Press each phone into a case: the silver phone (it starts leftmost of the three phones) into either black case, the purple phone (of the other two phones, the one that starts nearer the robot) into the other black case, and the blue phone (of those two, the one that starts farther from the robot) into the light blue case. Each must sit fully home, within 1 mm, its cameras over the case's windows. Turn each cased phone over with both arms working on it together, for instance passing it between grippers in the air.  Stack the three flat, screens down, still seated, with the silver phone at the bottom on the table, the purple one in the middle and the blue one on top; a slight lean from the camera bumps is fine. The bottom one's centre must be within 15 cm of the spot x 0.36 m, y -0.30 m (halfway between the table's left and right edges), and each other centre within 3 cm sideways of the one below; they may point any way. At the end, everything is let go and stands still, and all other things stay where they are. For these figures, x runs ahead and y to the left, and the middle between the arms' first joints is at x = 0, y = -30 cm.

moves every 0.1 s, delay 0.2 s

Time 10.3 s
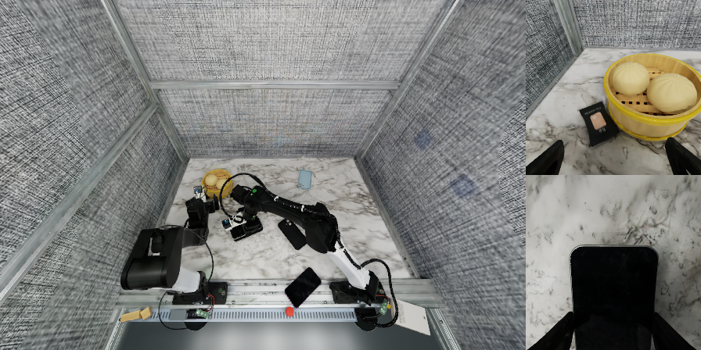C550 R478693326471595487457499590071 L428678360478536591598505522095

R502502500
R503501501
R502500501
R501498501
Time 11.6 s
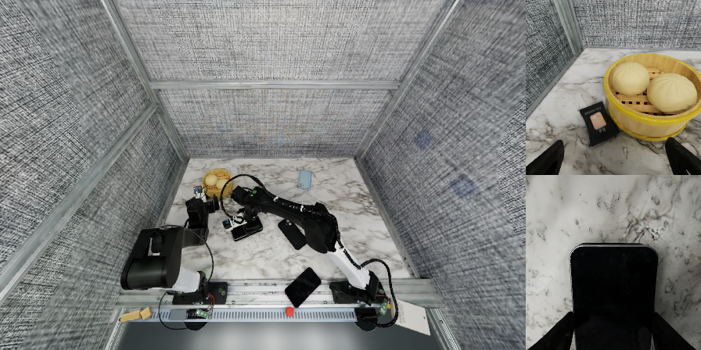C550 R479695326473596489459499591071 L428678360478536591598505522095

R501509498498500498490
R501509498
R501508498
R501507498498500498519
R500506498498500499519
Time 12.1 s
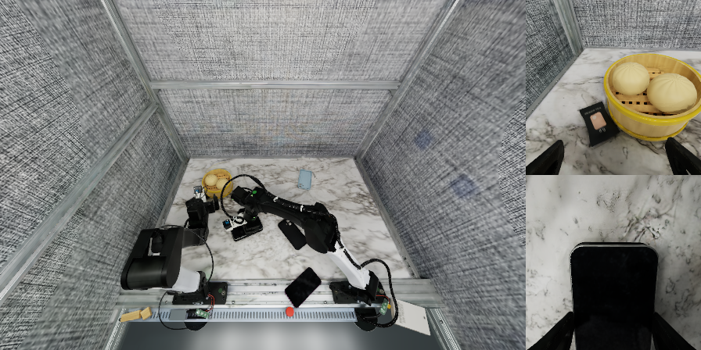C550 R479695326473596489459499591072 L428678360478536591598505522095

R500503499499500499515
R499499499499500500500
R498488500501500502500
R496476501502500504500
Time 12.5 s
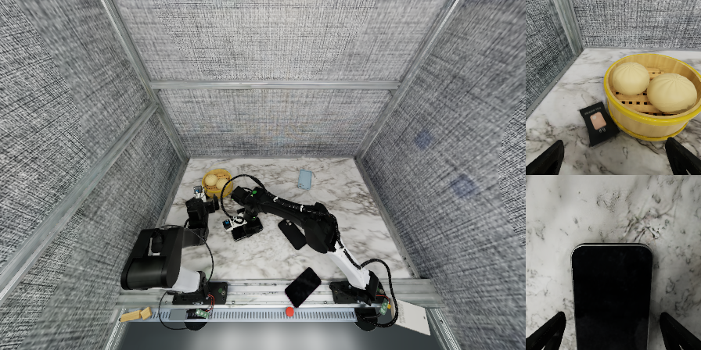C550 R479695326473596489459499591089 L428678360478536591598505522095

R503472506504500506500
R510469511506500508500
R510474509505500507460
R505483509504500505460
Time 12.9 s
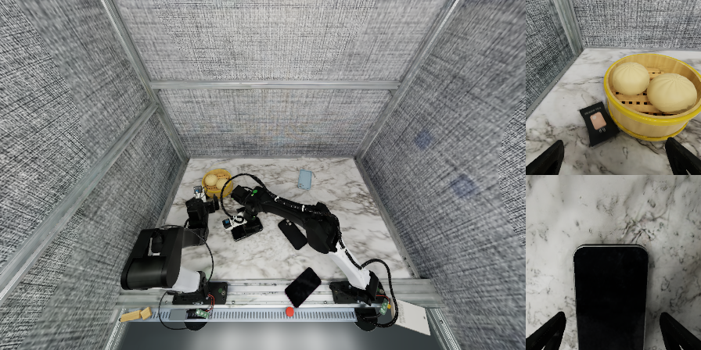C550 R480689326469595491460495591079 L428678360478536591598505522095

R500495508503499503477
R500504503
R502511501499498498500
R503516500498499497500
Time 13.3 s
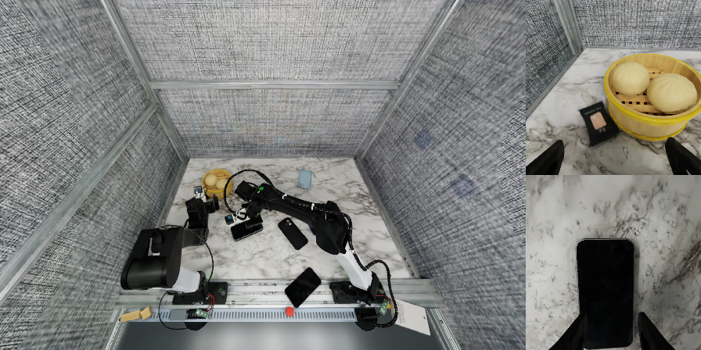C550 R481687328466594494461492592048 L428678360478536591598505522095

R504523500497499496500
R505530499496499494500
R507539498495499492500
R509544497494499491500
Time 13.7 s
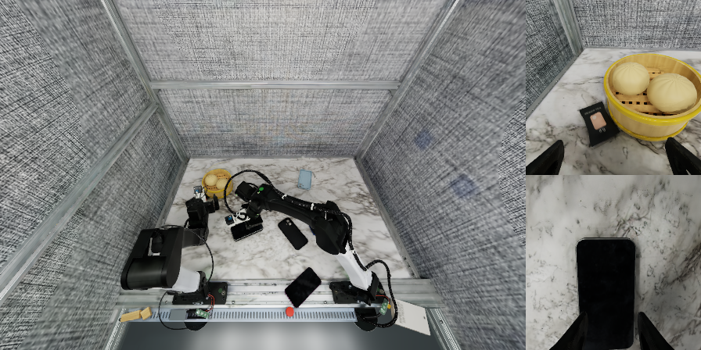C550 R481689328468594493460493592048 L428678360478536591598505522095

R512544496495499490500
R514542496495499490500
R518544494495499489500
R522554492494499486500
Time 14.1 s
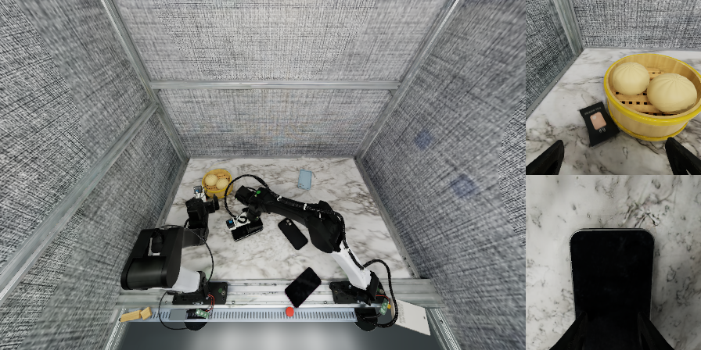C550 R482696327472595490460498592048 L428678360478536591598505522095

R525558491493499484500
R527560490493499483500
R527559490493499483500
R527559490493499484500
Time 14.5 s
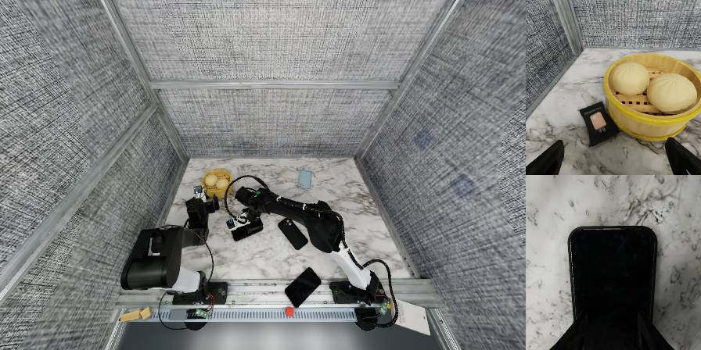C550 R482697327472596490460498592048 L428678360478536591598505522095

R527559489493499484500
R526559489493499484500
R517539493495499490500
R508518497497499495500
R503495500501499500500
R497472503504499505500
R496464504505499507500
R495456505506499508500
R498474503504499505540
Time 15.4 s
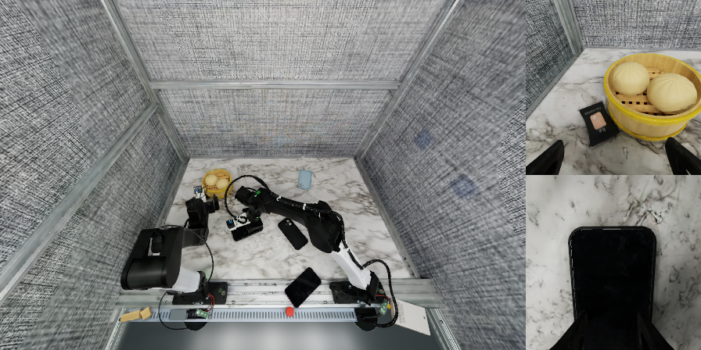C550 R481692328469595492460495592048 L428678360478536591598505522095

R501497501500499500540
R502509500499499498528
R502510500499499498507
R502510500
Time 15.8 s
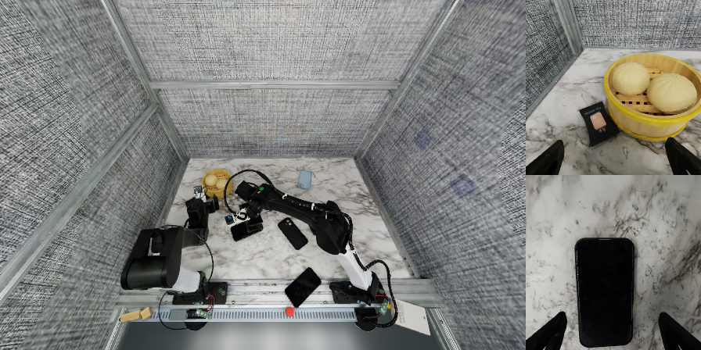C550 R481686328466594494460491591091 L428678360478536591598505522095

R502510500
R502510500
R502510500
R502510500
R502510500
R502508500
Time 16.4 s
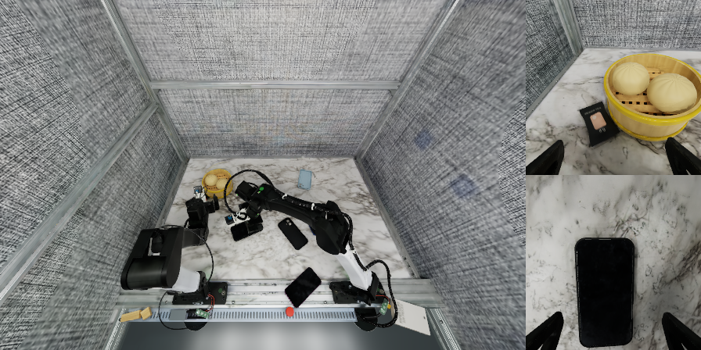C550 R481687328466594494460491591093 L428678360478536591598505522095

R502505500
hold
hold
hold
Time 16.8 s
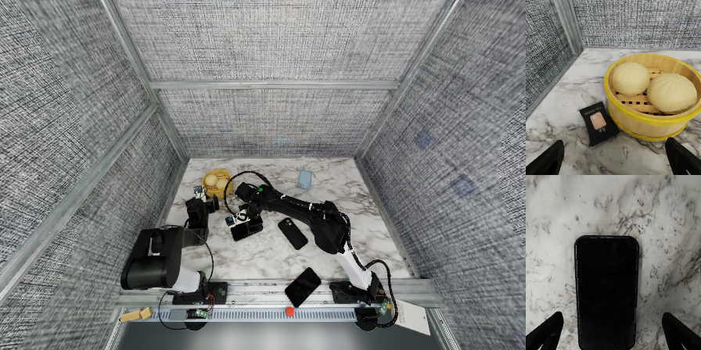C550 R481689328467594493459492591093 L428678360478536591598505522095

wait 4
R499498500
R500501501
R501503502500500499500
R502512502499500498500
R503519501498500496500
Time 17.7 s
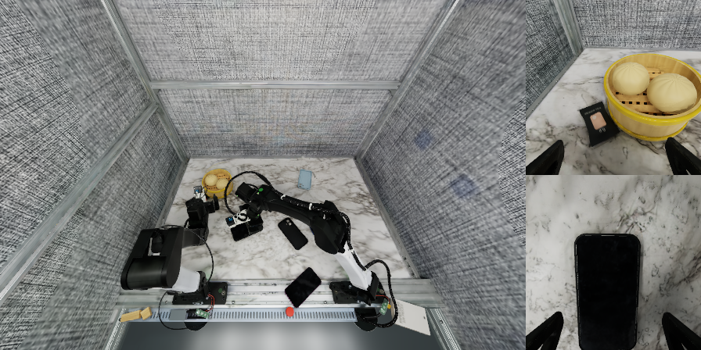C550 R481690328468594493459493591093 L428678360478536591598505522095

R504525500497500495500
R504526499497500495500
R503518499498500497500
R502511500
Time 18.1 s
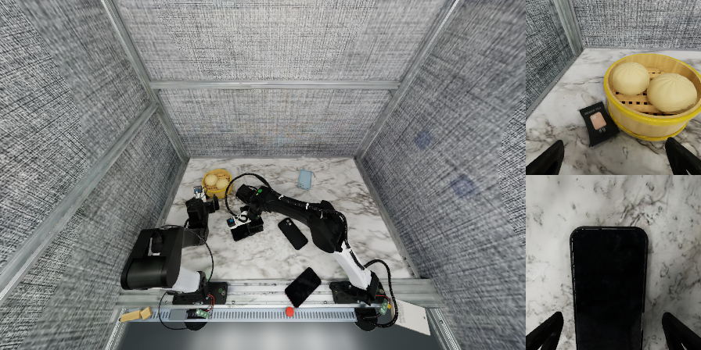C550 R483696328472595490459497591093 L428678360478536591598505522095

R501507500
R500505500
R500503500
R500503500
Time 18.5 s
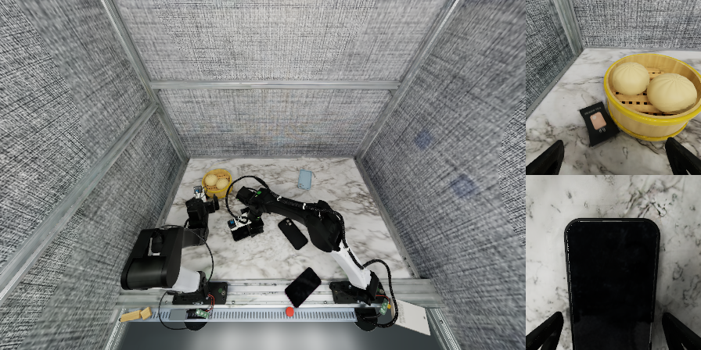C550 R483698328472596490459498591093 L428678360478536591598505522095

R500503499
R500503499
R501503499
R501503499
R501503499
R500502500
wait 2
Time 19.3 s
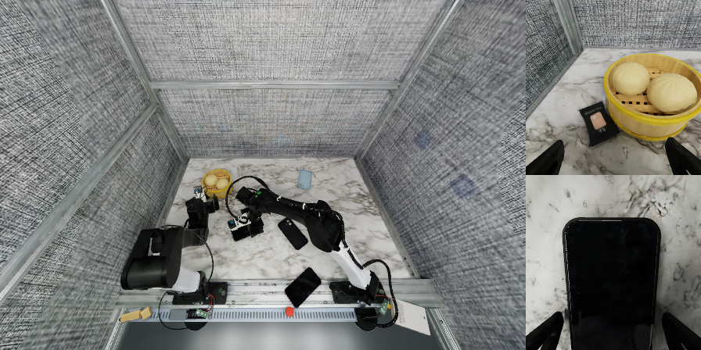C550 R483699328473596490459498591093 L428678360478536591598505522095

hold
R499497500
R499498500
R499498500500500500460
R499498500500500500460
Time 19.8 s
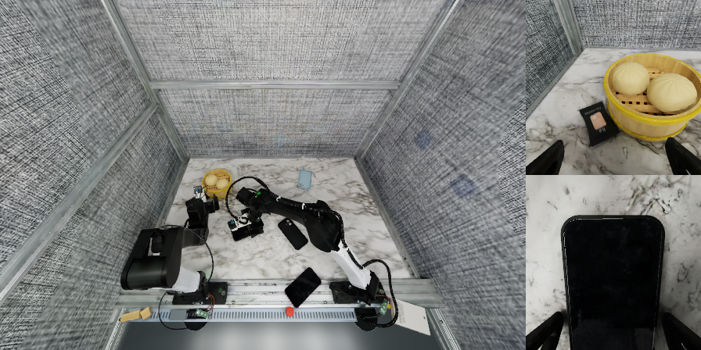C550 R483699328473596489459499591084 L428678360478536591598505522095

R500498500500500500477
R499498500500500500478
R499498501500500500478
R499498500500500500478
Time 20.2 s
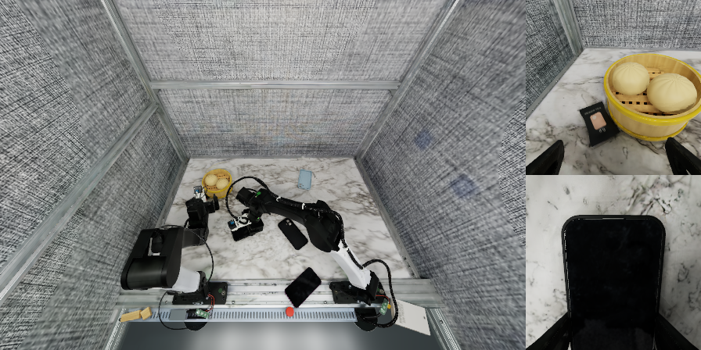C550 R483699328473596489459499591074 L428678360478536591598505522095

R500492501
R500487501
R500478502499505503490
R500470504498510507490
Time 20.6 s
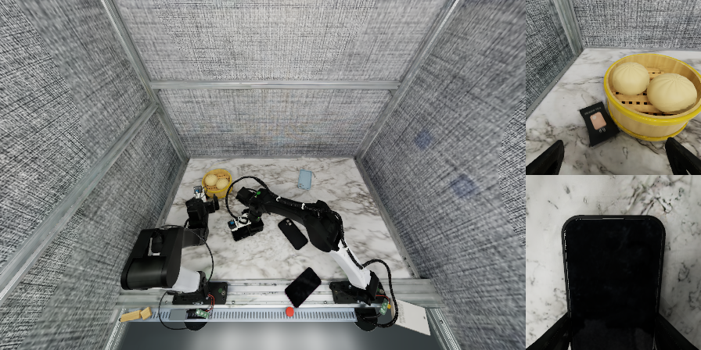C550 R484699328474596489459500591074 L428678360478536591598505522095

R501464506496521514490
R502456508493530521490
R498447511491535528490 L500498500500501498500
R490440516491537533490 L501495500499503496500
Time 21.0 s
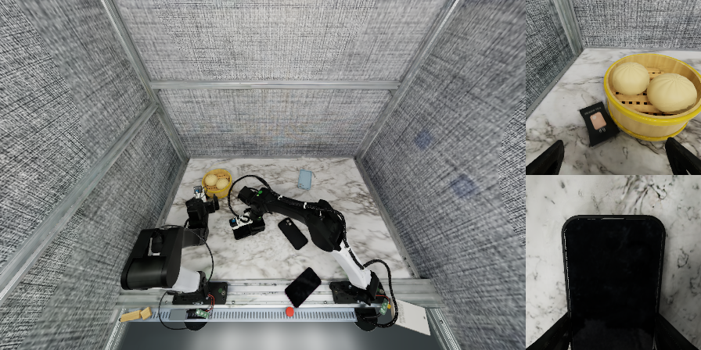C550 R488698328472595489473503596074 L428678360478536591598505522095

R486440518490536536490 L505488501498507489500
R487443518487535537490 L508479502498510482500
R488443518485533539490 L522471504497515473500
R489441520484531540490 L536473504494521466500
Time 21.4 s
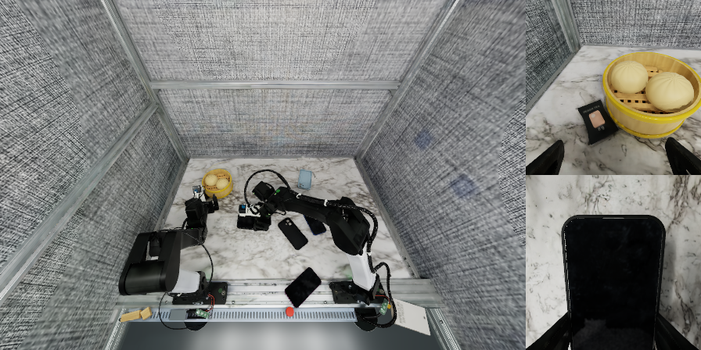C550 R492689332450587496510511599074 L427675361484537591598498518095

R491437522483528542490 L554479503491525461500
R491433524482526543490 L564483501489527458500
R493430524481523544490 L574485500488527456500
R495428523481520545490 L578482501488527456500
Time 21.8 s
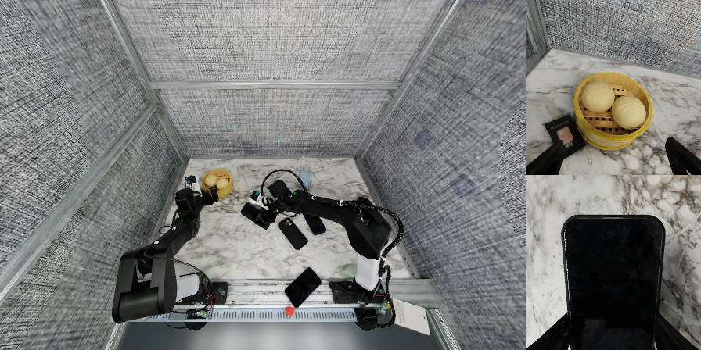C550 R495683337430571502538535585074 L437664364514539591594467500095

R497427522480515546490 L583482502489528456500
R499425521480512547490 L582483502489527456500
R500424519480507546490 L577481501491526456500
R501426516480502546490 L572473502494526456500
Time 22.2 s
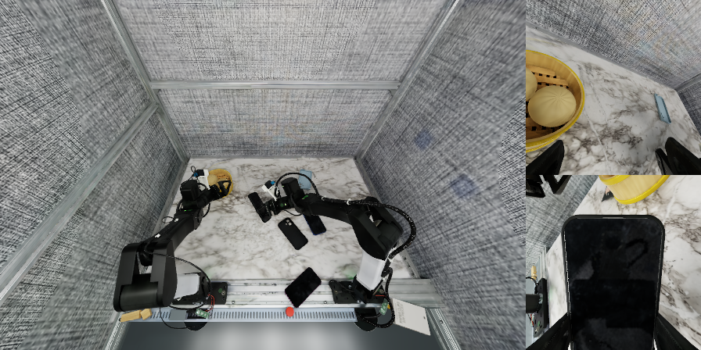C550 R498676345412548509543568559074 L460660366551534579570431484095

R500434511481497541490 L560469502497523459500
R501446505482493537490 L550467500500522462500
R501454498485491530490 L536468498502518469500
R501457494490490525490 L526470496504515475500
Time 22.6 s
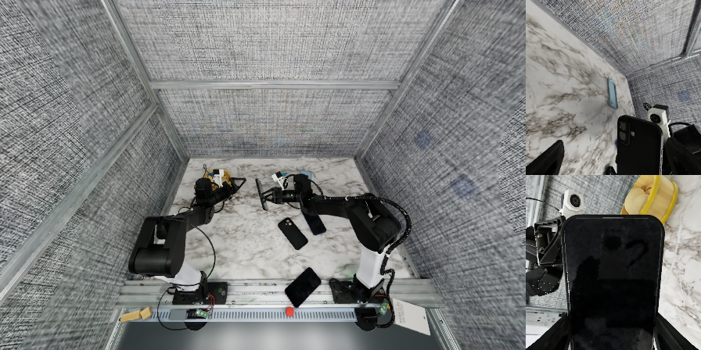C550 R499665353402517510520592533074 L479660367576515563533407483095

R501459492497491519490 L518472494505511482500
R500461492502492515490 L515476494505508488500
R501463494507495512490 L511482495504506493500
R501467496509496510490 L507488496504504496500
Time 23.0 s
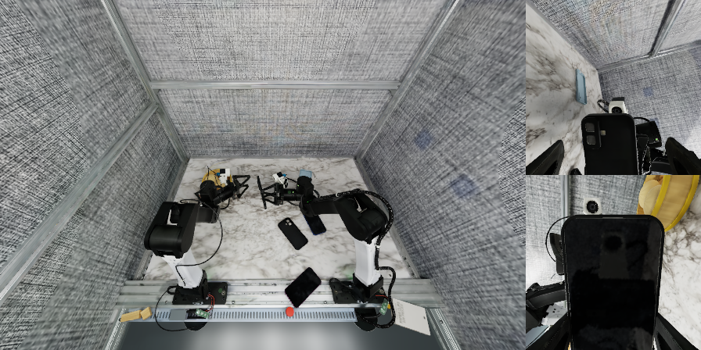C550 R499662353400504503504599515074 L485655367584498555511403480095

R501471497511498508490 L505493498502503498500
R501474498511498507490 L504497499
R501475498511499507490 L504499499
R502477499511499506490 L504499499
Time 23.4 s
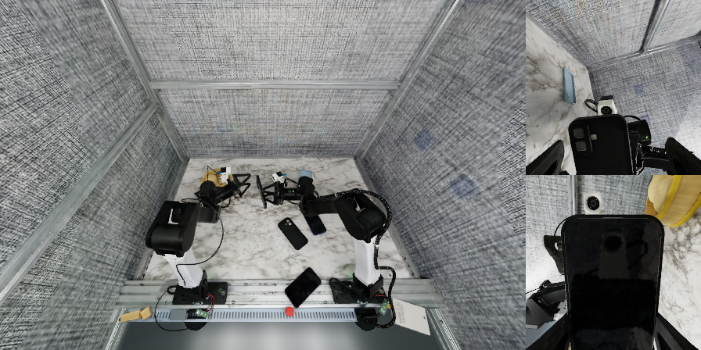C550 R499660352400500501500599514074 L486652366585495553508403478095

R502481499509500505490 L503499500
R501485499507500504490 L502500500
R501489499505500503490
R500492499503500502490
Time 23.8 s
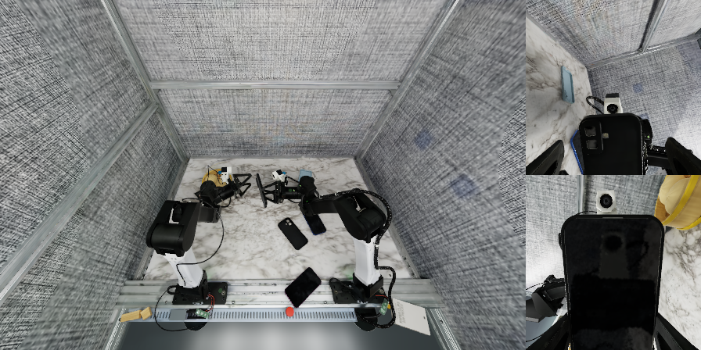C550 R499656352400496499496598520074 L487652366585494552507403477095

R500495500
R500497500
R500498500
hold
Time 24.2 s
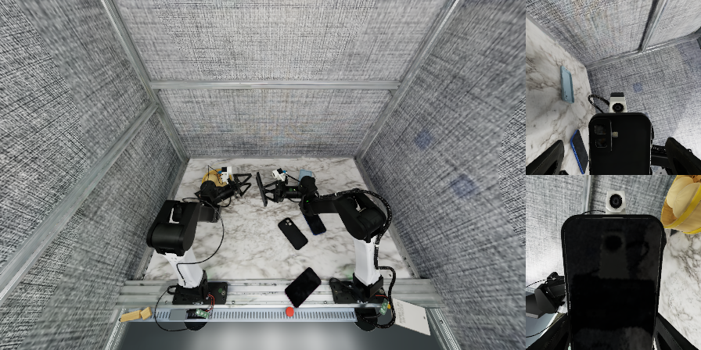C550 R499655352400495499495597522074 L487652366585494552507403477095

hold
L503500498
L505501497500502500500
L514501492499504500500
L521502488499505500500
L523502486498505499500
L520502487498504499500
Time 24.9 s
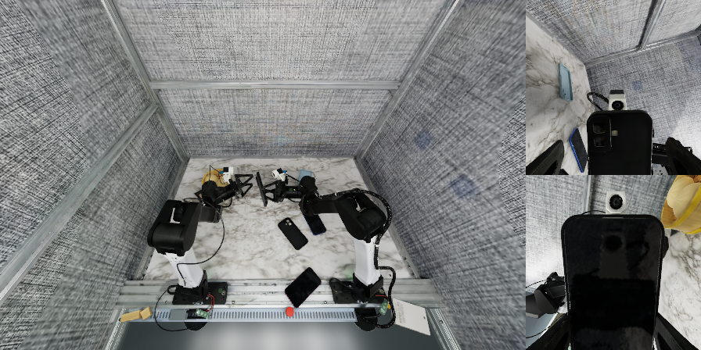C550 R499655352400495499494597522074 L493652364588494547506403477095

L510502491498503499500
L504503495
L500504497
L499504498
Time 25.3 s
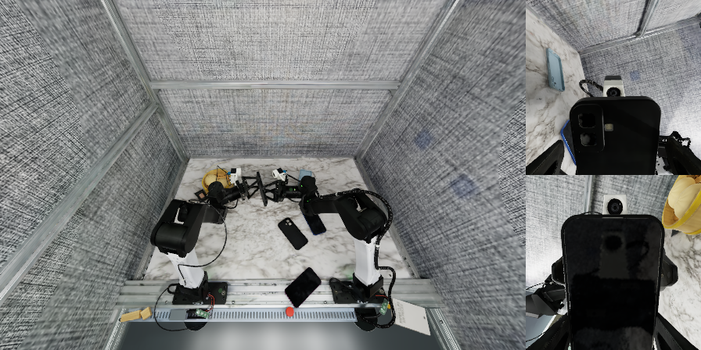C550 R499654351400494499494597523074 L497651361590493543504403477095

L499504498
L498505498
L498505498
L498505498
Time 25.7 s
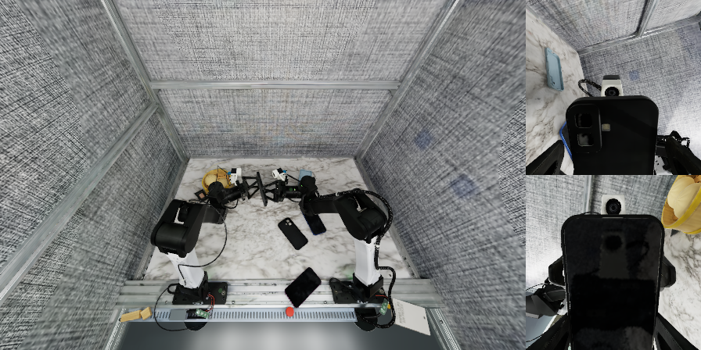C550 R499654352400495499495597522074 L497651361590493543504403477095

L499504499
L499503500
hold
hold
hold
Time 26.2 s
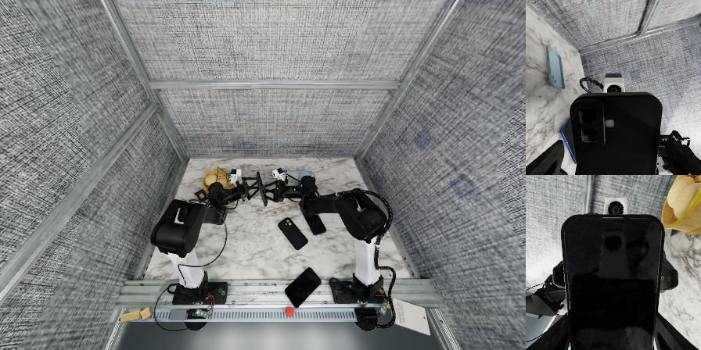C550 R499654352400495499495597522074 L497652360590494543504403478095

hold
hold
hold
hold
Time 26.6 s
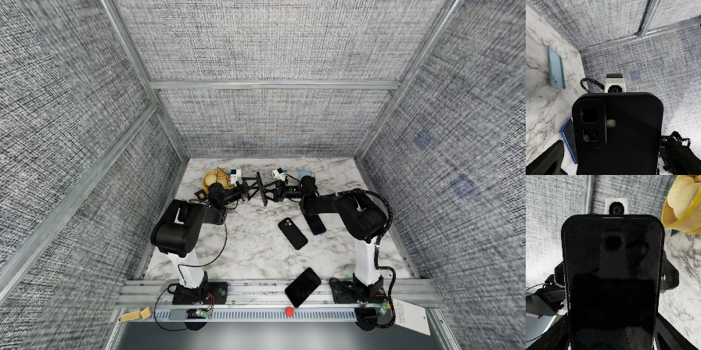C550 R499654352400495499495597522074 L497652361590494543504402478095

L500500500500501500460
L500500500500501500460
L500500500500501500475
L500501500499501501478
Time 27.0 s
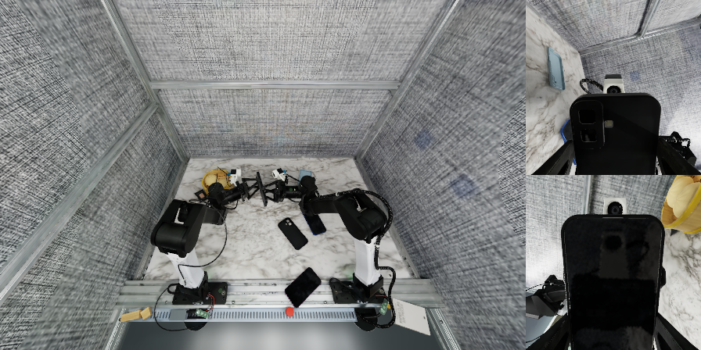C550 R499655352400495499495598521074 L497652361590493543504403478074

L500501500499501501478
L500501500499501501478
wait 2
R500499500501500500521
R500499500501500500521
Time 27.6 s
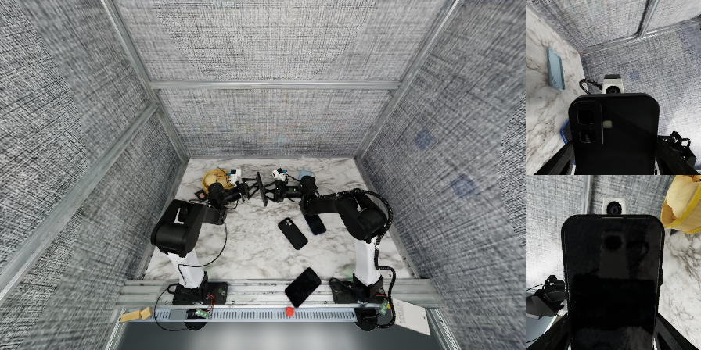C550 R499655352400495499495598521074 L497652361590493543504403478074

R500499500501500500517
R499502500 L500494499503500499490
R499502500 L500494499503500499490
R500502500 L500494499503500499490
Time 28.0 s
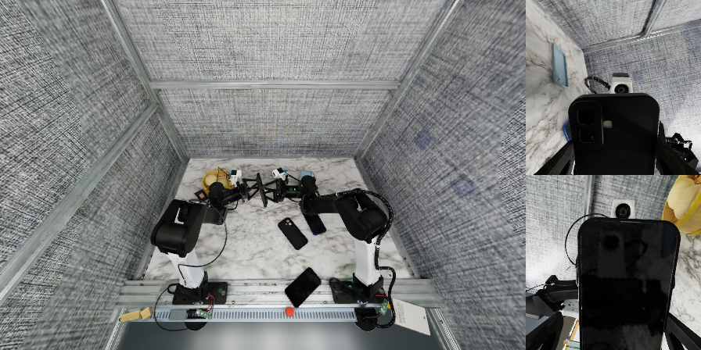C550 R499654352400494499494597522093 L497654361590496543505402481074

R505502500 L495495498503500499490
R510502501 L489496497503500499490
R523506493501500499500 L486501495501497502490
R536509486502500498500 L482506494500494505490
R541514470510500494500 L486512495496491513490
R537517458518499489500 L492513499496488518490
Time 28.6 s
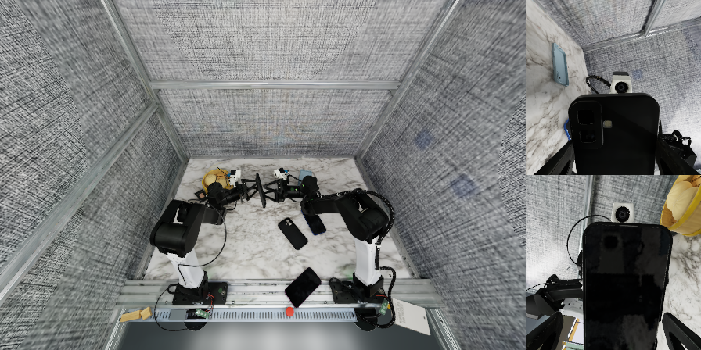C550 R506654351400495503496597525093 L494656359590500544508402483074

R529523447523497485500 L498518502495487525490
R525530445524495482500 L502528504492488530490
R522540442523494479500 L508538505490491537490
R521548440520493477500 L509540507490493542490
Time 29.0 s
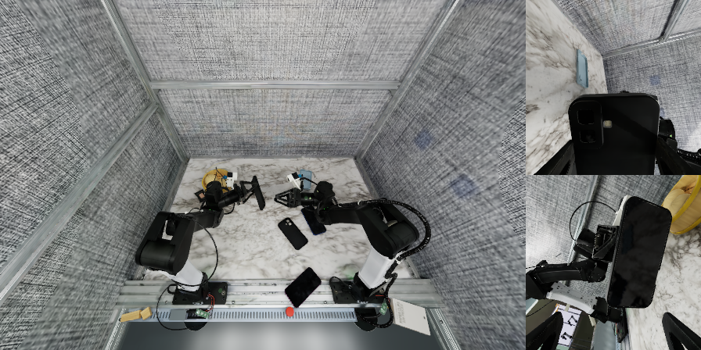C550 R515652338400502504504587548093 L494659359584518552527404489074

R521553434520490475500 L508541505492497545490
R521555430521489473500 L507542503492501547490
R521558425522486471500 L504546502491505548490
R522560423522484469500 L502551500490507549490
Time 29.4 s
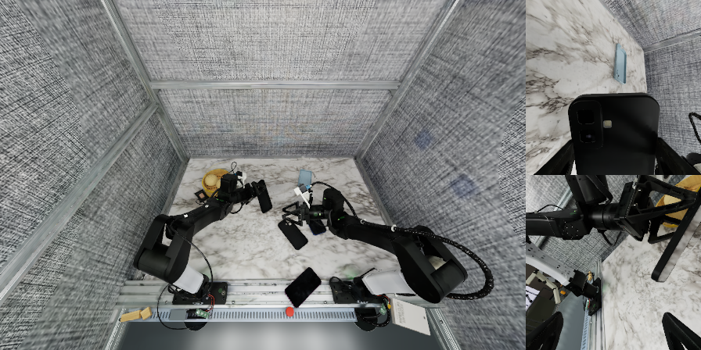C550 R521657321402519503515565574093 L500667361569552551562421496074

R523560426521481468500 L498550497489511548490
R524560430520480467500 L495545495490514547490
R525560435519479467500 L492539495490516544490
R526559438518478467500 L490535493491516542490
